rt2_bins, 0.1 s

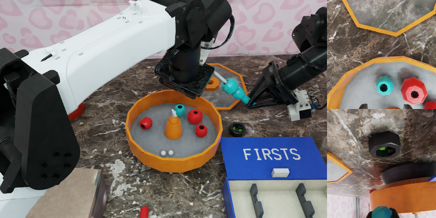R 414 -219 96, 4 67 -74, -98 19 11, 15. L 414 -56 142, 42 -11 -90, -54 -83 -15, 33. Camera -56 19 543, 71 -4 -70, -6 -100 0

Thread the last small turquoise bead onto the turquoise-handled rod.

0 128 128 128 128 128 128 254 128 131 124 128 132 133 168
